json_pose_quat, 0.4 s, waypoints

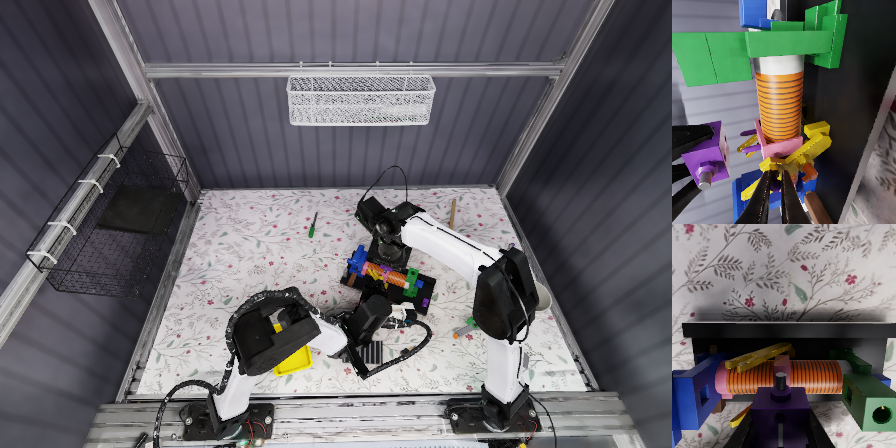R 356 -93 116, 24 -12 -96, -42 -91 1, 34. L 313 -67 68, 88 -36 -32, -28 17 -95, 10. Camera -123 62 872, 63 -1 -78, -2 -100 0
{"right": {"position": [0.356, -0.093, 0.116], "rotation": [0.032, 0.968, -0.211, 0.129], "gripper": 0.034}, "left": {"position": [0.313, -0.067, 0.068], "rotation": [0.338, -0.436, 0.686, -0.474], "gripper": 0.010}}

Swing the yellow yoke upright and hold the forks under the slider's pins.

{"right": {"gripper": 0.000}, "left": {"position": [0.302, -0.085, 0.067], "rotation": [0.307, -0.420, 0.703, -0.486], "gripper": 0.006}}
